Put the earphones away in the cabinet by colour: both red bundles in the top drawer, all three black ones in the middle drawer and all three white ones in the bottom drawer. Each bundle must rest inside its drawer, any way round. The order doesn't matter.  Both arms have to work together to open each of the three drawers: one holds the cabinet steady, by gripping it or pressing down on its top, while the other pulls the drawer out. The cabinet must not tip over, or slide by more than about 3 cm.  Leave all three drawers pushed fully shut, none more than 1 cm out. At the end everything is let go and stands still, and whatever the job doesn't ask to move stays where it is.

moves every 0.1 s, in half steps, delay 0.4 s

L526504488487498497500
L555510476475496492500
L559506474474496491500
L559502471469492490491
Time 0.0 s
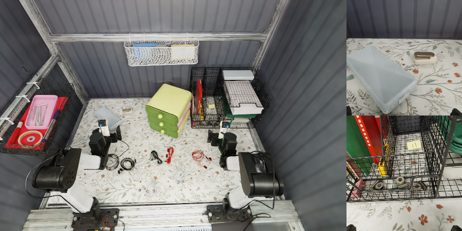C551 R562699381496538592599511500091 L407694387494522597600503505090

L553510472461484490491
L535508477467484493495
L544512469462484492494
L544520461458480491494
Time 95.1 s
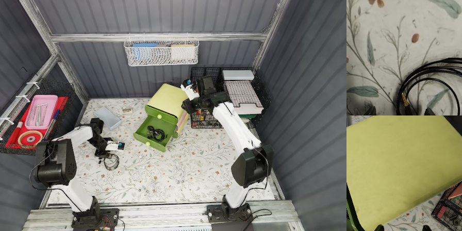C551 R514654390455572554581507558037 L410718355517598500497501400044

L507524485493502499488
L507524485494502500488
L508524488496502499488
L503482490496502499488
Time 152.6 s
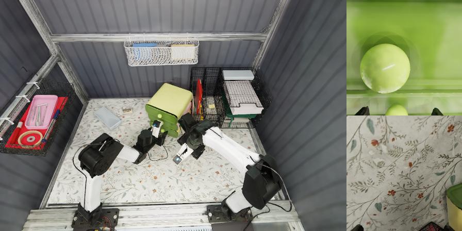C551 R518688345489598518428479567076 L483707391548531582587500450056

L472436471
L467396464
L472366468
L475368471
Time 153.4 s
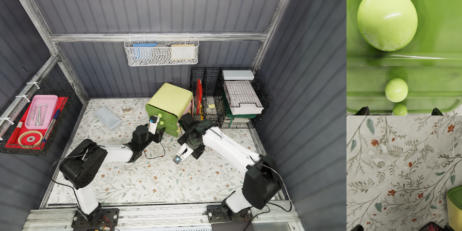C551 R518688345489598518428480567076 L480689386548529583587500450056

L512486529492500506500
L506510518492500506500
L499530510491500508500
L499530510492500506500
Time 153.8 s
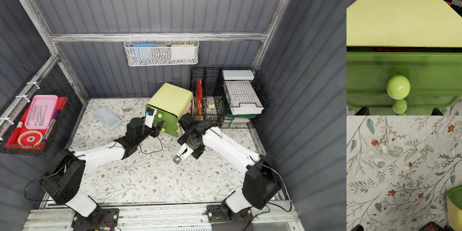C551 R518688345489598518428480567076 L479673385548530583587500450056

L501522511493500505500
L501518511
L502512510
L503500505
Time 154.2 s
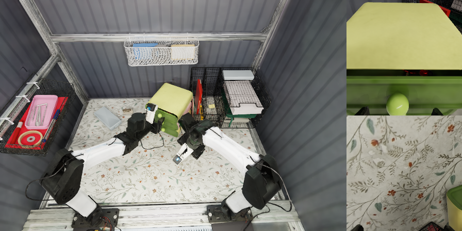C551 R518688345489598518428480567076 L480670387548531582587500450056

L502492504
L500492503
L499496502
hold
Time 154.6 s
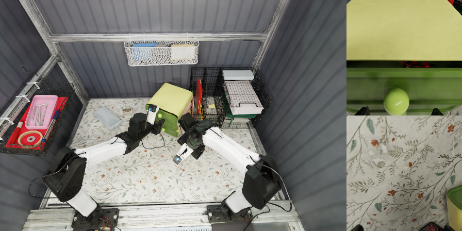C551 R518688345489598518428480567076 L480674387547535581586500450056

hold
L504500511
L509500521
L514500530
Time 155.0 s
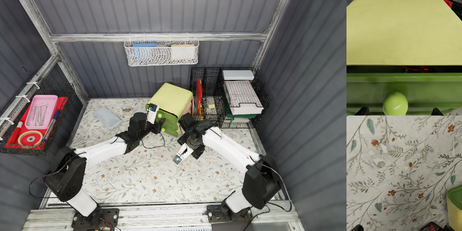C551 R518688345489598518428480567076 L480673387548534581586500449056

L515502531
L514502530
L512502529
L512502520
L511500512
L495500478
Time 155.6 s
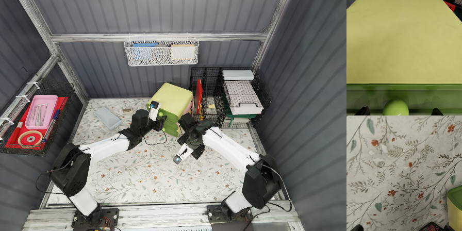C551 R518688345489598518428480567076 L482672392547534581586500450056

L480500449
L480500449
L471486436505500497500
L469470432510500495500
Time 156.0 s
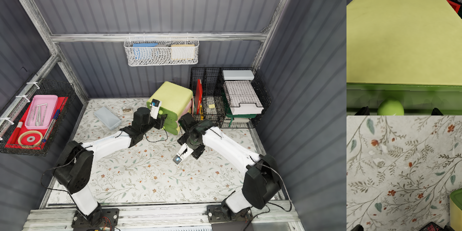C551 R518688345489598518428480567076 L483673394547536581587500450056

L474476438507500495500
L477476438507500495500
L480480443507500495500
L477492438
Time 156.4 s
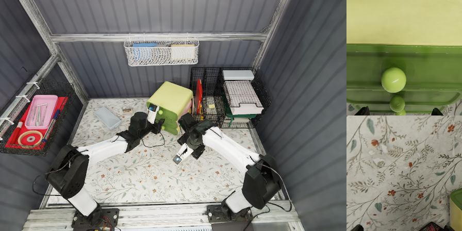C551 R518688345489598518428480567076 L479676387546538580587500450056

L482490456
L484488463505498497500
L487492466
L484496463
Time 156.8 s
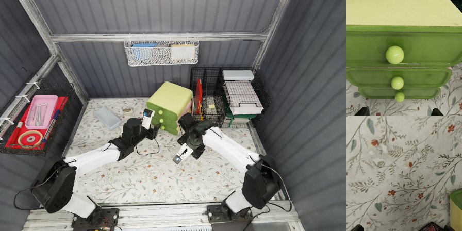C551 R518688345489598518428480567076 L474674379547536580586500449056

L487492466
L486492470
L488494471
L488498471
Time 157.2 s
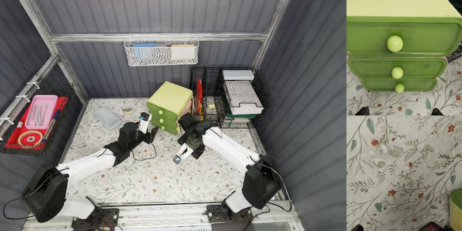C551 R518688345489598518428480567076 L472674374548536580586501449056

L488498471
L491500474
L494502479
L496504483
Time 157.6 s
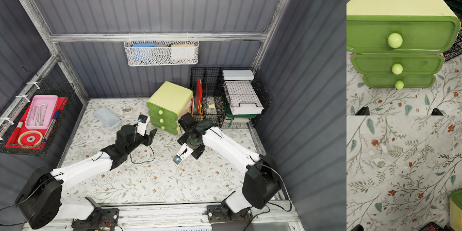C551 R518688345489598518428480567076 L471673371548534581586501449056

L495508485
L495508485
L495508485
L496502489
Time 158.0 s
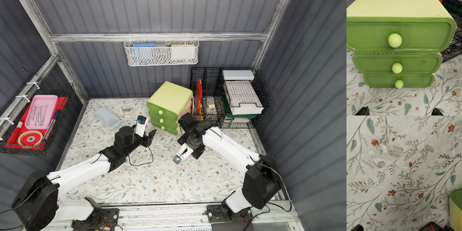C551 R518688345489598518428480567076 L470672369548533581586501449056

L497498495
hold
hold
hold
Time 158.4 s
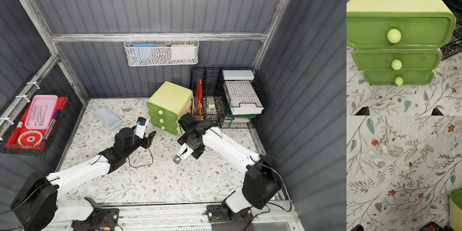C551 R518688345489598518428480567076 L470673368548534581586501449056

hold
hold
hold
hold
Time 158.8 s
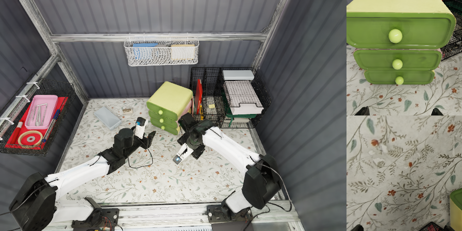C551 R518688345489598518428480567076 L469673367547534582586501450056

hold
hold
hold
hold
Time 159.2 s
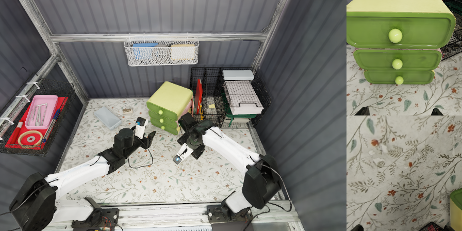C551 R518688345489598518428480567076 L469673367547534582586501450056

hold
hold
hold
hold
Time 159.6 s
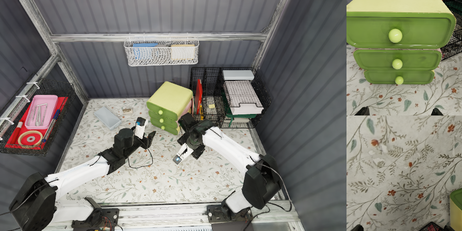C551 R518688345489598518428480567076 L469673367547534582586501450056

hold
hold
hold
hold
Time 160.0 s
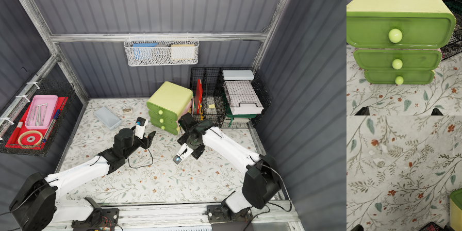C551 R518688345489598518428480567076 L469673367547534582586501450056

done
